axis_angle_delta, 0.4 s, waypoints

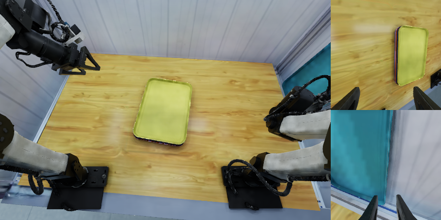R 230 -561 106, 24 -94 -23, -97 -26 3, 27. L 326 260 214, 18 -51 -84, -17 -86 48, 76. Camera -33 0 615, 45 0 -89, 0 -100 0

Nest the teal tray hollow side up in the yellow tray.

right position: 0.2 -0.6 0.9; rotation: -0.23 -0.96 -0.15 3.0; gripper: 2.5
left position: 0.1 0.0 0.0; rotation: 0.96 0.21 -0.17 0.3; gripper: 7.6
